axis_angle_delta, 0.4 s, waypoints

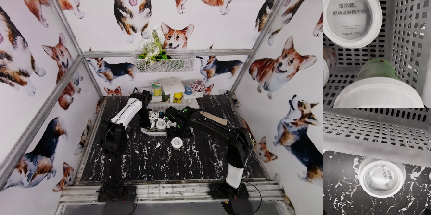R 264 -38 149, 7 5 -100, 12 -99 -4, 89. L 374 140 137, 0 -17 -99, -100 1 0, 71. Camera -114 58 882, 64 -1 -77, -2 -100 -1

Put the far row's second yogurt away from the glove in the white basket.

right position: 0.0 -0.5 -0.2; rotation: -0.63 0.00 -0.78 3.1; gripper: 8.9
left position: 0.4 -0.1 -1.8; rotation: 0.23 -0.07 -0.97 2.7; gripper: 6.7
